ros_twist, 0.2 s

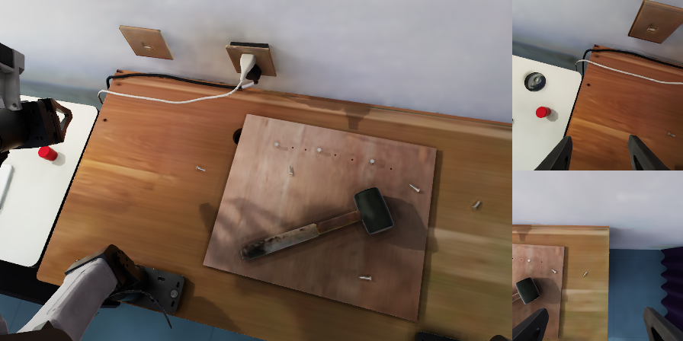R 274 -349 306, 48 2 -88, 2 -100 -1, 92. L 235 447 212, 59 13 -79, 25 -97 3, 55. Camera 50 -1 709, 29 17 -94, 22 -97 -11

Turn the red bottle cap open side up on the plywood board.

right_twist: {linear: {x: 0.000, y: 0.000, z: 0.000}, angular: {x: 0.00, y: 0.00, z: 0.00}}
right_gripper: {position: 0.092}
left_twist: {linear: {x: -0.025, y: 0.091, z: -0.072}, angular: {x: 0.14, y: -0.27, z: 0.17}}
left_gripper: {position: 0.054}
